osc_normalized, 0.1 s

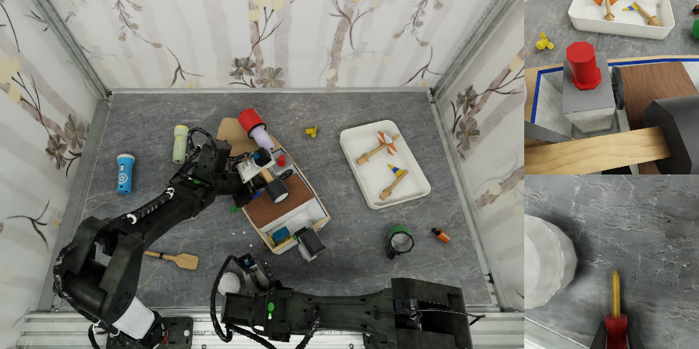R 85 41 16, 31 16 -94, 46 -89 0, 16. L 352 30 108, 24 -77 -58, -94 -33 5, 0. Camera 2 36 858, 45 0 -89, 0 -100 0

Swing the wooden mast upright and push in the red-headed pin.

[0.000, 0.000, 0.000, 0.000, 0.000, 0.000, 1.00, -0.013, -0.002, 0.027, -0.054, 0.078, 0.062, 1.00]
